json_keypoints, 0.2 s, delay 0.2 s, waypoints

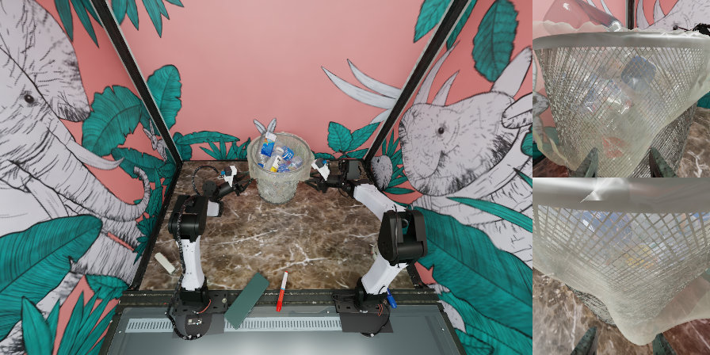R 457 -141 193, 45 79 -42, 86 -51 -3, 41. L 470 135 195, 44 -88 17, -89 -45 1, 38. Camera -101 61 890, 63 -1 -78, -1 -100 0
{"right": {"points": [403.5, -235.7, 243.6, 431.3, -125.8, 193.7, 483.5, -156.6, 192.1]}, "left": {"points": [416.3, 240.3, 174.3, 443.7, 121.8, 195.5, 495.5, 147.8, 194.7]}}

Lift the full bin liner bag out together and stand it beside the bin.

{"right": {"points": [410.0, -230.5, 245.1, 440.8, -121.4, 196.3, 490.4, -151.0, 195.6]}, "left": {"points": [421.2, 234.0, 173.5, 448.7, 115.3, 193.1, 500.3, 141.1, 192.0]}}
